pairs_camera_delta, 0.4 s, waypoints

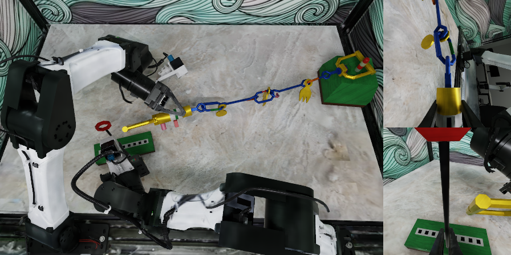R -185 52 631, -40 -70 59, 91 -39 16, 5. L -30 -43 655, 83 54 13, 10 8 -99, 28. Camera 698, -2 -42 -91

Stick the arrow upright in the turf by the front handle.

R: position x=+0 y=+0 z=+0 rotation rx=-0.4 ry=+0.3 rz=-0.5 grip=-5 | L: position x=-11 y=+7 z=-4 rotation rx=-0.8 ry=-0.9 rz=+0.6 grip=-28
